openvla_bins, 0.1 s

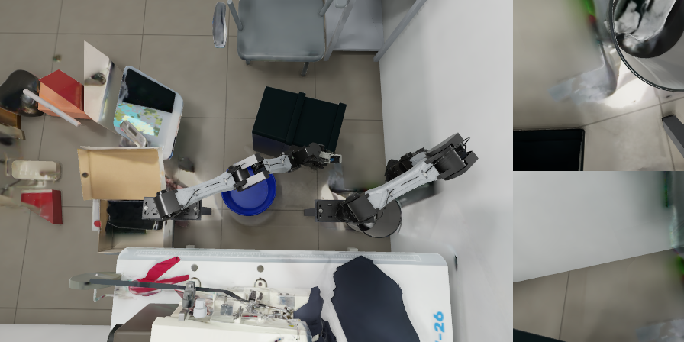R 345 -73 1211, 90 -10 42, 1 98 20, 15. L 605 22 1233, 10 21 97, -30 94 -17, 0. Camera 1705, 0 -16 -99

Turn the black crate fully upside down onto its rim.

128 128 128 128 128 128 35 128 128 128 128 128 128 1
